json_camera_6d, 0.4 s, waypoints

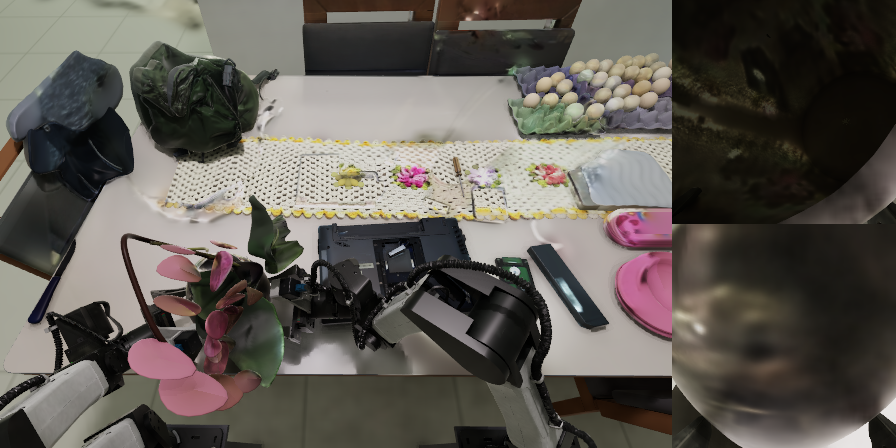R -133 161 679, -98 6 18, 3 -88 47, 93. L -271 173 674, 62 -33 71, 24 94 22, 94. Camera 719, -1 -56 -83
{"right": {"position": [-0.133, 0.161, 0.679], "rotation": [-0.190, -0.466, -0.864, 0.035, -0.883, 0.468], "gripper": 0.093}, "left": {"position": [-0.271, 0.173, 0.674], "rotation": [0.745, -0.032, -0.666, 0.241, 0.944, 0.225], "gripper": 0.094}}

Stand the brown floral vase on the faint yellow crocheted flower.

{"right": {"position": [-0.147, 0.155, 0.653], "rotation": [-0.126, -0.438, -0.890, 0.008, -0.898, 0.441], "gripper": 0.091}, "left": {"position": [-0.244, 0.175, 0.659], "rotation": [0.654, -0.013, -0.756, 0.251, 0.947, 0.201], "gripper": 0.094}}
